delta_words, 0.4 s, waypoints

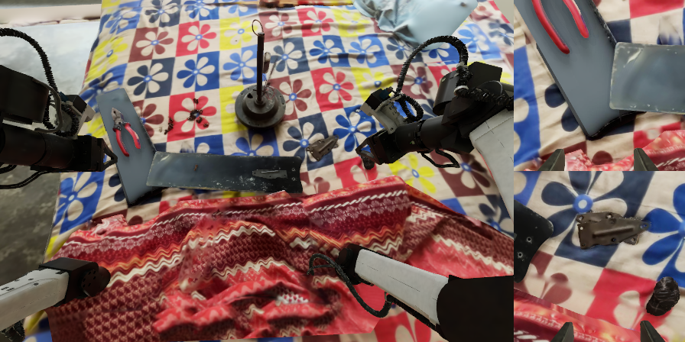R 289 415 239, -23 91 35, 85 1 53, 48. L -350 401 189, 0 95 32, 100 -1 3, 49. Camera 577, 2 93 37, 100 -2 0

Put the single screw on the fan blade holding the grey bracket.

R right 0 tipaway 0 open 1 L down 1 away 6 tipaway 1 open 1
